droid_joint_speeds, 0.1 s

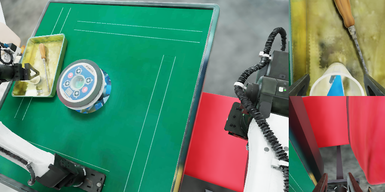R joints -3 91 78 -78 0 4, 274 -245 421, 0 0 -100, -12 -99 0, 32. L joints 56 126 102 -51 13 39, 305 607 332, 33 8 -94, 26 -97 1, 90. Camera 173 -168 956, 22 34 -91, 29 -92 -27

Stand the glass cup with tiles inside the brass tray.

[0.00, 0.00, 0.00, 0.00, 0.00, 0.00, 0.66, 0.02, -0.34, 0.26, -0.52, 0.00, 0.01, 0.04]
